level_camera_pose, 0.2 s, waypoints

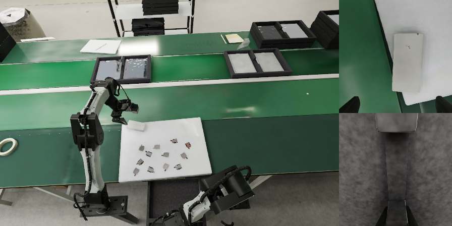R 57 1023 85, 3 100 1, -2 -1 100, 18. L -255 863 575, 39 92 -4, -19 4 -98, 90. Camera 958, -2 82 57, 100 3 0
R514756271503600501498499600018 L436716394539592496481504402090

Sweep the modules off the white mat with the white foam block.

R516757273502600501496499600000 L438718391541591488476498403089
